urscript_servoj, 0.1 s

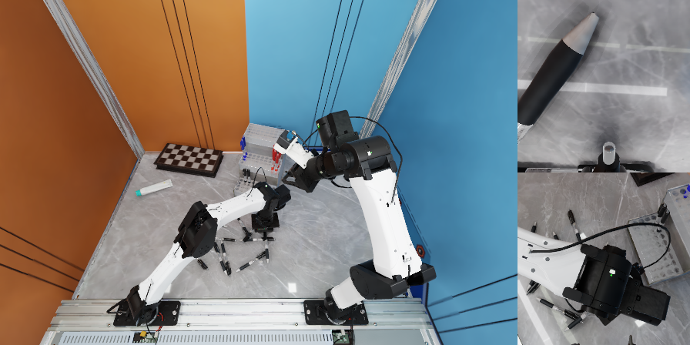R joints 19 87 125 -91 -24 -28, 264 -138 397, 36 56 -74, 83 -56 -3, 27. L joints -53 142 128 -75 5 -57, 277 -81 26, -10 -1 -99, 6 -100 1, 14. Camera -126 -55 878, 65 0 -76, 0 -100 0
servoj([0.3338, 1.5232, 2.1780, -1.5874, -0.4256, -0.4964]) # right
rq_move(184) # right
servoj([-0.9248, 2.4802, 2.2265, -1.3093, 0.0890, -0.9895]) # left
rq_move(218) # left

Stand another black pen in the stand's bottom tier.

rq_move(181) # right
servoj([-0.8872, 2.3597, 2.2140, -1.2465, 0.1486, -0.9060]) # left
rq_move(255) # left
